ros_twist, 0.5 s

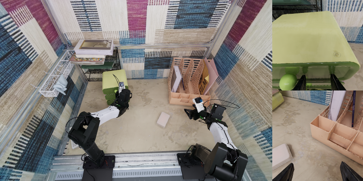R 298 -334 147, 79 38 -48, 42 -91 -1, 80. L 447 163 188, 93 18 -32, 17 -98 -7, 40. Camera -128 55 880, 64 0 -77, -3 -100 -2

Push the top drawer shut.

right_twist: {linear: {x: 0.000, y: 0.000, z: 0.000}, angular: {x: 0.00, y: 0.00, z: 0.00}}
right_gripper: {position: 0.080}
left_twist: {linear: {x: -0.069, y: -0.006, z: -0.014}, angular: {x: -0.02, y: 0.11, z: 0.02}}
left_gripper: {position: 0.040}
